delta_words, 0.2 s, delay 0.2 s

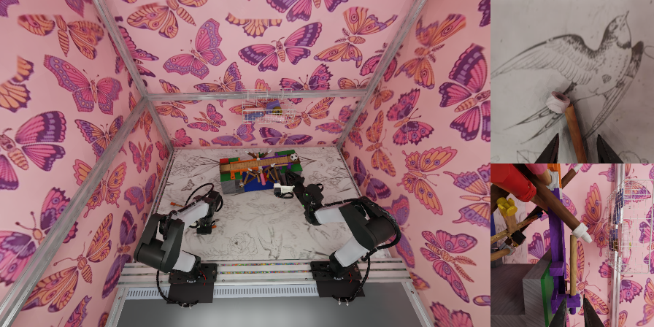R 201 707 523, -38 -2 92, -1 -100 -2, 15. L -216 869 299, -26 96 -5, -8 3 100, 34. Camera 886, -1 77 64, 100 1 0

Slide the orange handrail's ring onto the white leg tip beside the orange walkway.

R close 1 L up 1 tipaway 0 close 34
